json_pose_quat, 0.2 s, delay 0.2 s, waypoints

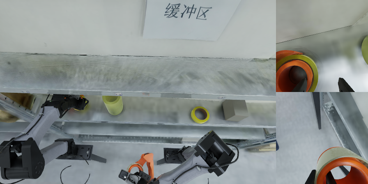R -116 -31 67, 24 49 -84, 91 -42 1, 17. L 282 286 91, 52 -22 -83, -29 -95 7, 51. Camera -80 -45 893, 48 0 -88, 3 -100 2
{"right": {"position": [-0.116, -0.031, 0.067], "rotation": [0.151, -0.808, -0.515, -0.242], "gripper": 0.017}, "left": {"position": [0.282, 0.286, 0.091], "rotation": [0.079, 0.946, -0.132, 0.285], "gripper": 0.051}}

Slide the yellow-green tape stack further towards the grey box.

{"right": {"rotation": [0.150, -0.807, -0.517, -0.242], "gripper": 0.000}, "left": {"position": [0.320, 0.228, 0.096], "rotation": [0.125, 0.898, -0.037, 0.419], "gripper": 0.057}}
